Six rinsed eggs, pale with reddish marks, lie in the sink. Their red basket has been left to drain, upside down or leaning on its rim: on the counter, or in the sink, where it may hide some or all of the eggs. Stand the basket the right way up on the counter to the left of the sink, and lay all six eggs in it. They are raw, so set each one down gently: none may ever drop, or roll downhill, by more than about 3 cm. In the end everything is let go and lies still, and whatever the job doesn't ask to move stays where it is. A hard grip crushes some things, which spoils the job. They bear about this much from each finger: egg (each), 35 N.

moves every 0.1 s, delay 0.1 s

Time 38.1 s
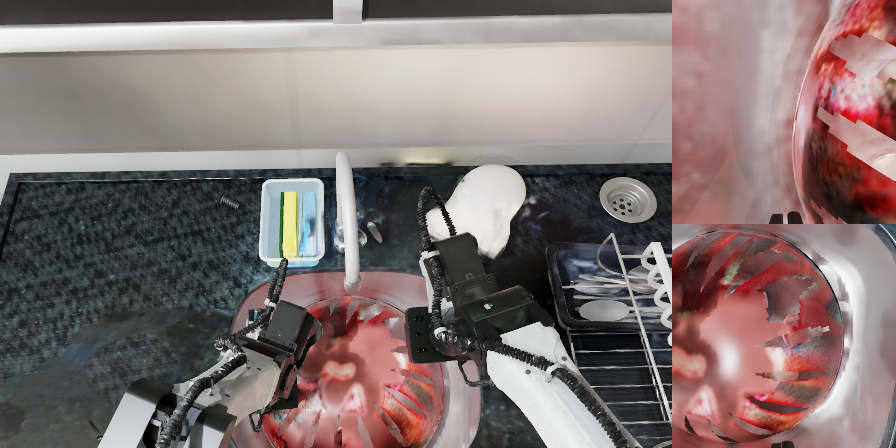C561 R534697320484595527599513510000 L470739309479597515598520510003

R525486481496499510500 L501508510501503498500
R523492481495499509500 L501507509
R522489483496499509500 L501507508
R518489485496499509500 L500507508
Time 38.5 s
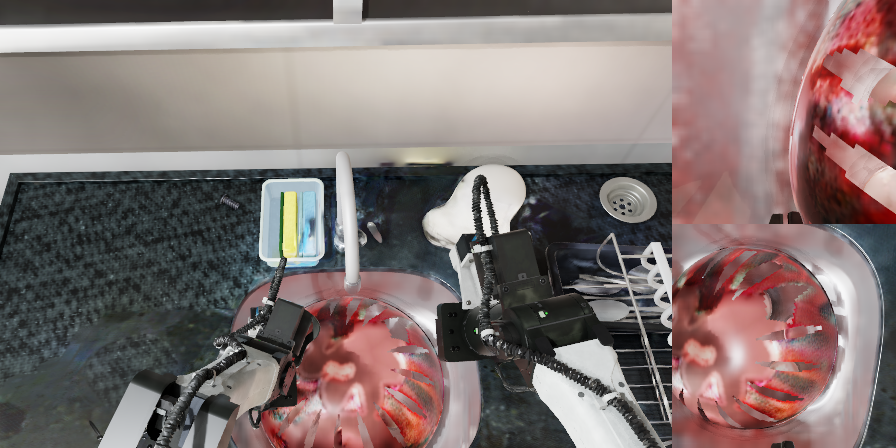C561 R539688318477592531597521511000 L470741310480597515598519507003

R515492487495499508500 L500507507
R512496490496500506500 L501507507
R508502491496500505500 L502506506
R507507491495500504500 L505504506500501498500
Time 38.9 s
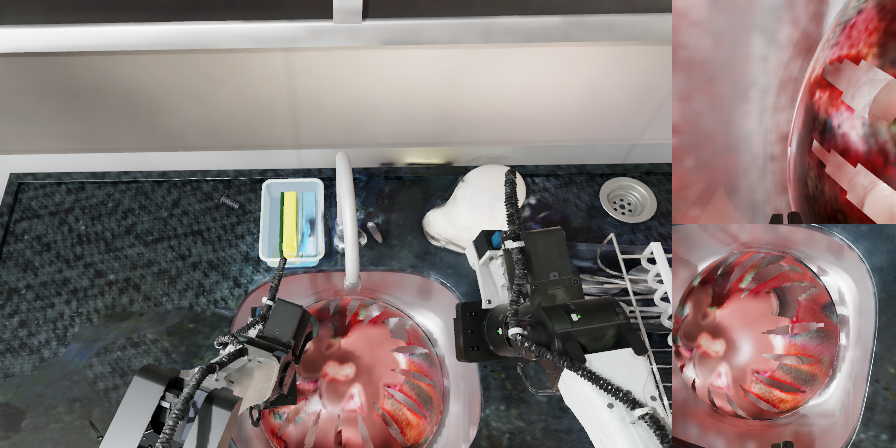C561 R542683317472591531596525513000 L470743311480597516598519507003

R508508492495501503500 L507503505500501497500
R509509493495501503500 L509502504500501496500
R509509493495502503500 L511502502500501496500
R507508493495501502500 L512502501500501496500
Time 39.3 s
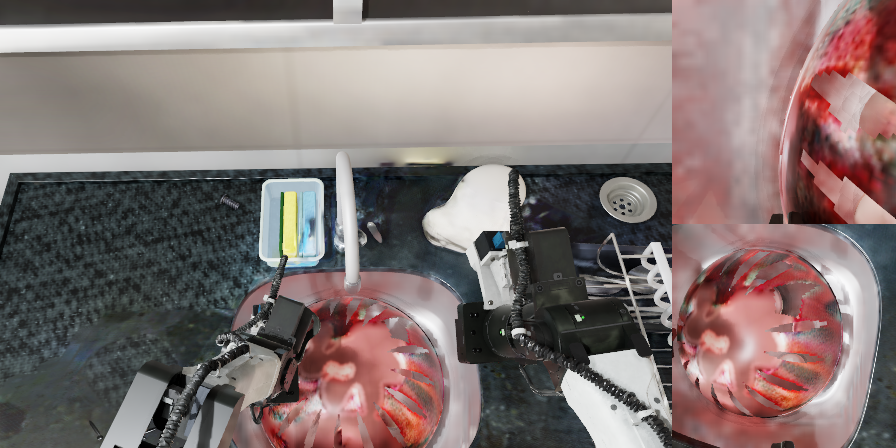C561 R543683316470590531595527513000 L471744312481597516598518507003

R503508493496500501500 L512502502500500496500
R500508494496500501500 L514502502501500496500
R501508495497500500500 L516502502501500496500
R501506497 L516502501501500496500
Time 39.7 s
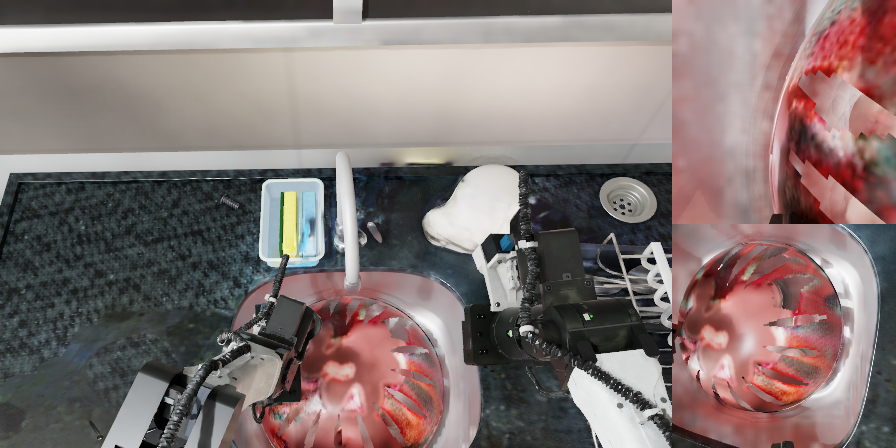C561 R544684315469591529595529512000 L472744312483597516598516507003

R501504499 L519502501501501495500
L518502502500501495500
L518502502500501495500
L518502502500501495500
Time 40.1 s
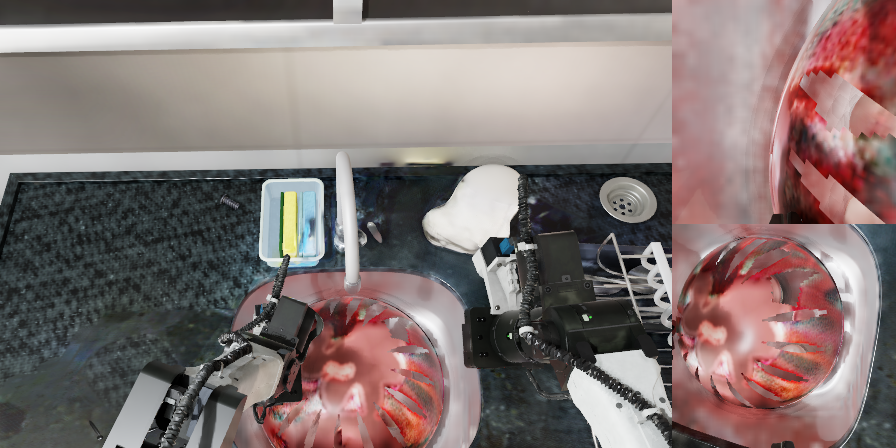C561 R544685315469591528595529511000 L473744312482597516598517508003

L518502502500502495500
L518502502500502494500
L518502502500502494500
L518502502501502494500
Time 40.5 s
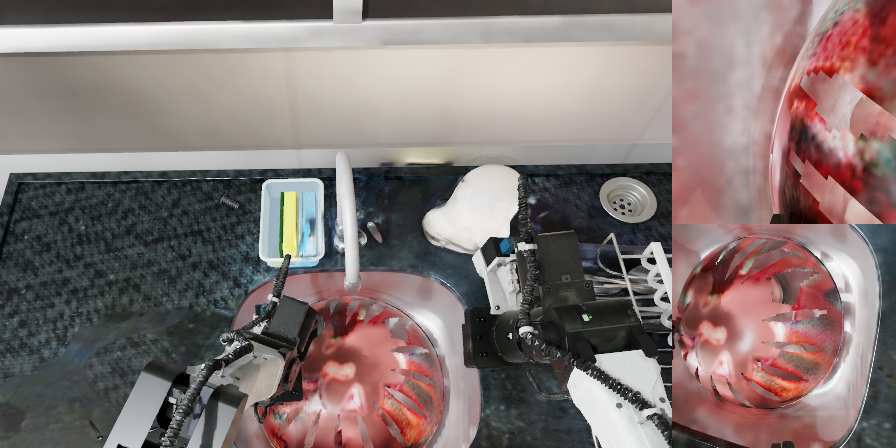C561 R544685315469591528595529511000 L473744312482597516598517509002

L517502502501502494500
L520501502501502493500
L523501503501503492500
L525500504501504491500
L527499504502504490500
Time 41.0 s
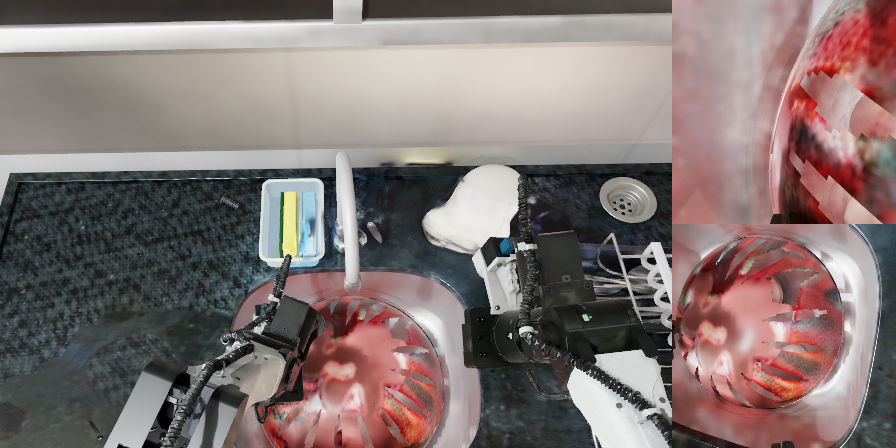C561 R544685315469591528595529511000 L473744312481597516598517509002

L530499505502505489500
L532498505502505488500
L535497506502506487500
L537497507503506486505
L540496507503507485505
L542496508503507484500
L545495509503508483500
L547494509504508483500
L550494510504509482500
L552493510504509480500
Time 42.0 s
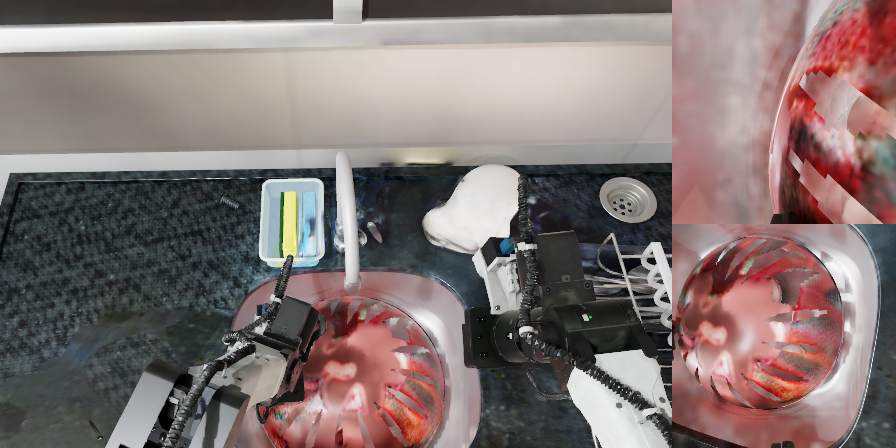C561 R544685315469591527595529511000 L473744312481597516598518508002

L552493511504509480500
L550493511504508480500
L550493511504508480500
L550493511504508480500
L550493511504508480500
L550493511504508480500
L550493510504508480500
L550493510504508480500
L550492511504508480500
L551491511504508480500
L552491511504508480500
L553490511504508480500
L553490511504508480500
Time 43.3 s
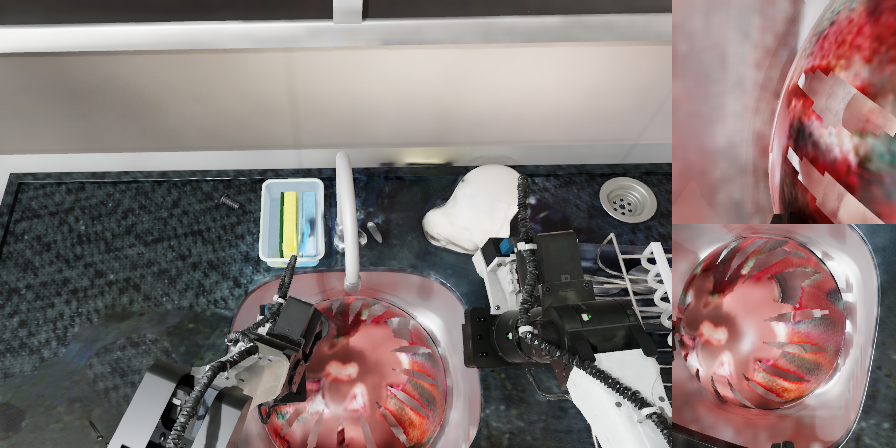C561 R544685315469591527595529511000 L474743312481597516598518508002

L554490511504508480500
L555490511504508480500
L555491512505507480500
L552491514505506481500
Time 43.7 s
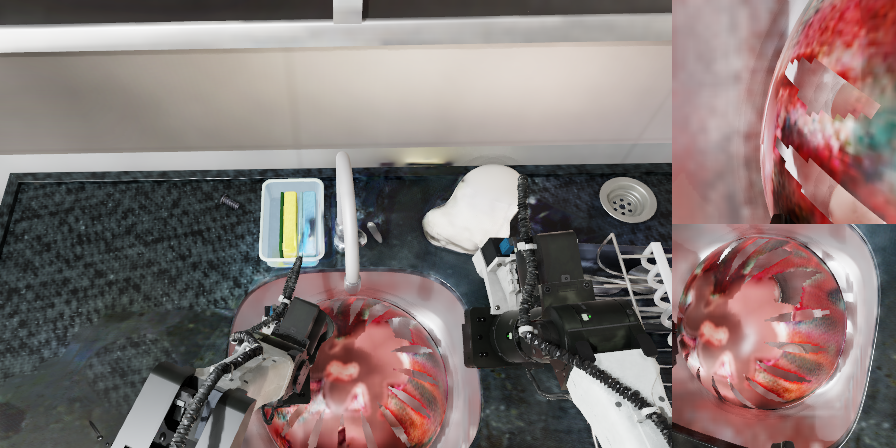C561 R544685315469591527595529511000 L476743311482597515598517506002

L552491515506506481500
L553491515506507481500
L553492515506507481500
L553492515506507481500
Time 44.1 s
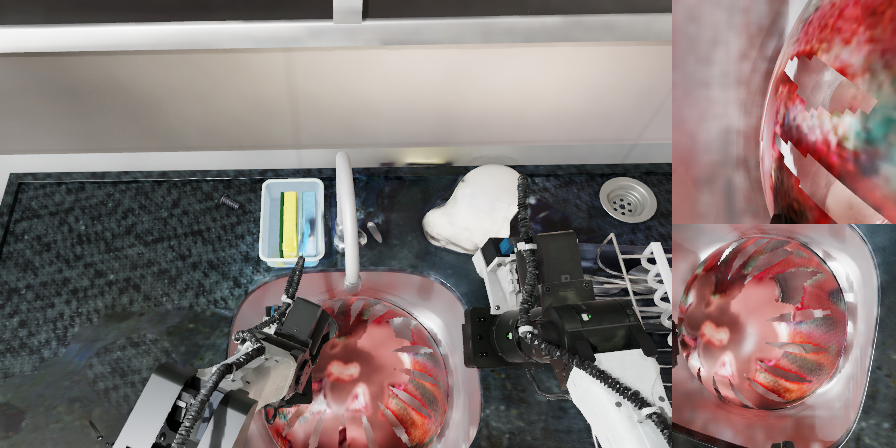C561 R544685315469591527595529511000 L476743311482597515598517507002

L553492516506507481500
L552492516506507480500
L552493516506507480500
L552493516506507480500
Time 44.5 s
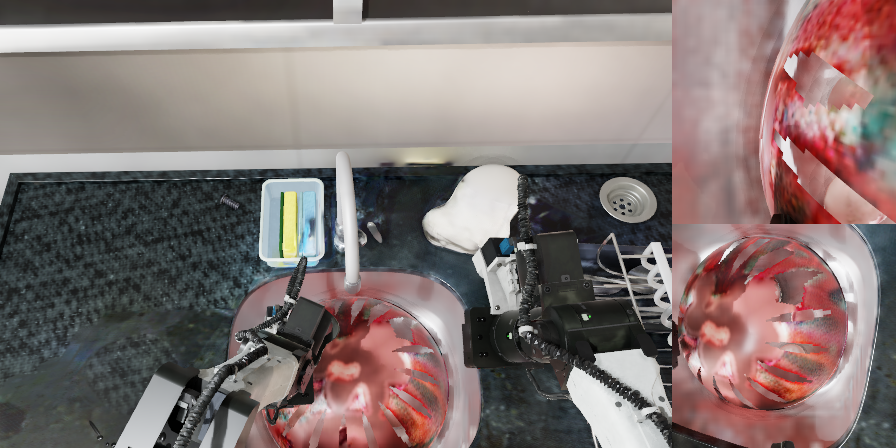C561 R544685315469591527595529511000 L477743311481597514598518507002

L552493516506507480500
L551493517506507480500
L551493517506507480500
L553493517506507480500
L555493517506507479500
L557493517506507479500
L559494518506507478500
L560494518506507478500
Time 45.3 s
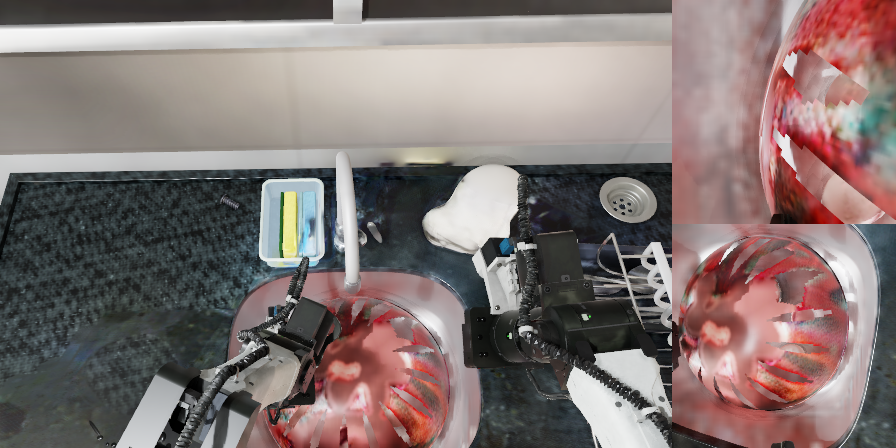C561 R544685315469591527595529511000 L477742311481597514598518507002

L562494518506507478500
L564494518507508477500
L566494519507508476500
L568494519507508475500
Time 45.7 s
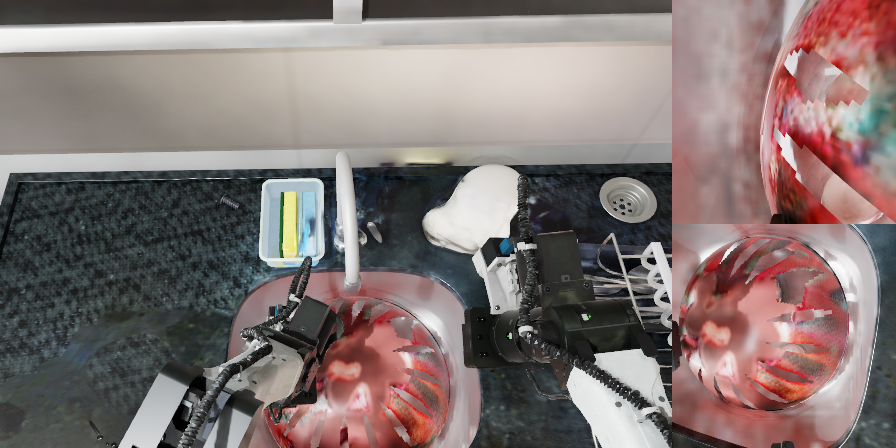C561 R544685315469591527595529511000 L477742311480597513598520508002

L570494519507508475500
L570494519507509474500
L571494519507509474500
L571494519507509473500
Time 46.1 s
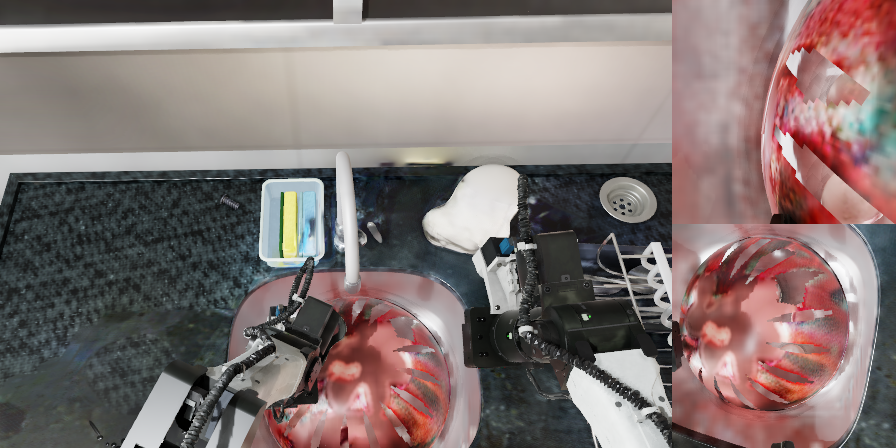C561 R544685315469591527595529511000 L477742311478597513597521508002

L571493519507509473500
L571494519507509473500
L571494519507510473500
L571494520507510473500
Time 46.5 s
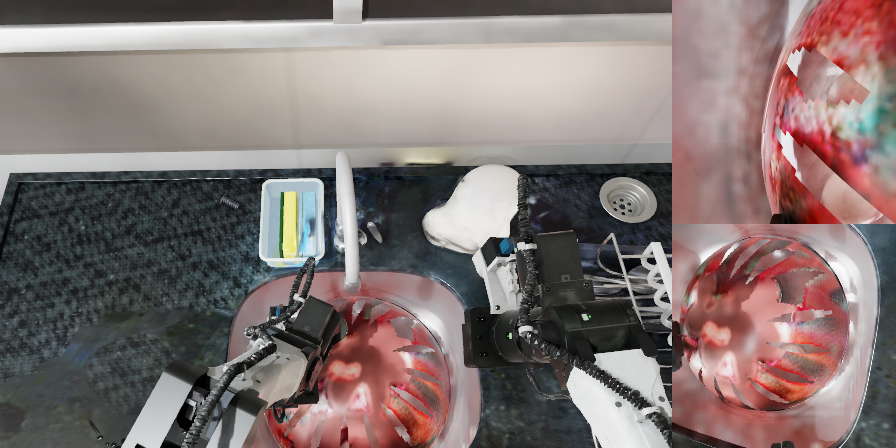C561 R544685315469591527595529511000 L478742310478597512597521509002

L571494520507510473500
L571494520507510473500
L571494520507509472500
L571494520508509472500
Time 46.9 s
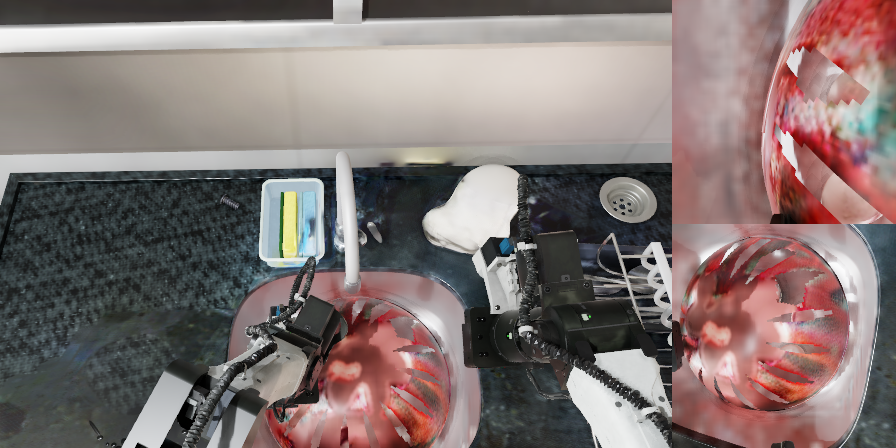C561 R544685315469591527595529511000 L478742310478597512597521509002

L571494520508509472500
L571494520508510472500
L571494520508510472500
L571494520508510472500
L500500500500500500500
hold
L502500500
L502500500
L502500500
L503500500
L503500500
L502500500
L502500500
R500509501498501496500 L497499500
R501519502496501492500 L491498499
R502533504493502487500 L486497498
R502542505492503484500 L481495496
R503534504494503486500 L481494496
R505534505496504486500 L479489495502498499500
